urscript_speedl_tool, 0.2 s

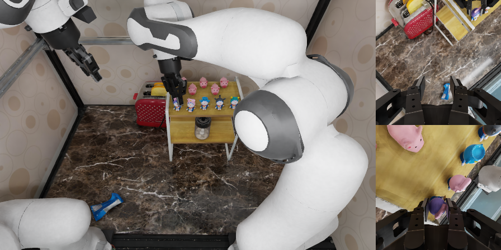R -38 521 557, 17 92 -34, 60 -37 -71, 27. L -272 354 488, 17 98 14, 76 -3 -65, 40. Camera 892, 0 77 64, 100 0 0

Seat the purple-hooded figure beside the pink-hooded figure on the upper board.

speedl(in_tool([0.004, -0.004, -0.002, 0.04, 0.05, -0.03]), a=5) # right
rq_move(135) # right
speedl(in_tool([0.000, 0.000, 0.000, 0.00, 0.00, 0.00]), a=5) # left
rq_move(134) # left
